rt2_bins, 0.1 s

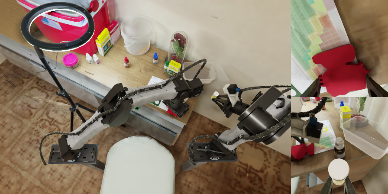R 222 -340 86, 64 66 -40, 71 -71 -4, 19. L 200 -156 17, 5 -5 -100, -74 -68 0, 71. Camera -147 -20 827, 46 1 -89, -1 -100 -1

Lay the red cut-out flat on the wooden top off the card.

0 128 128 128 128 128 128 241 129 133 131 125 126 128 102
